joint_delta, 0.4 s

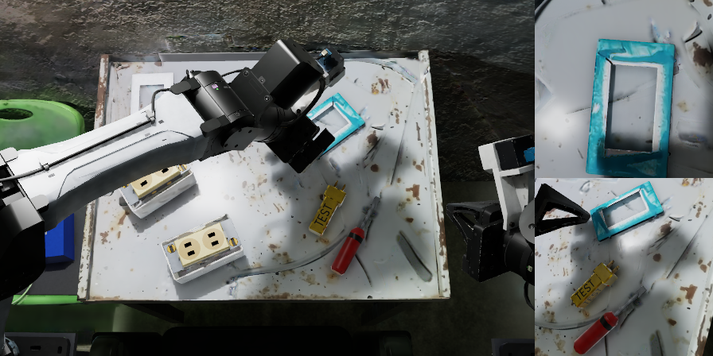R joints 55 46 41 -39 11 36, 176 -206 842, 56 48 -68, 35 -88 -33, 0. L joints -52 125 101 -36 -2 -3, 335 -25 742, 34 -38 -86, -75 -66 0, 92. Camera -1 -8 1504, 31 4 -95, 1 -100 -3

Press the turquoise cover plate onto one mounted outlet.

R500498504496500501500 L503511519485518531501
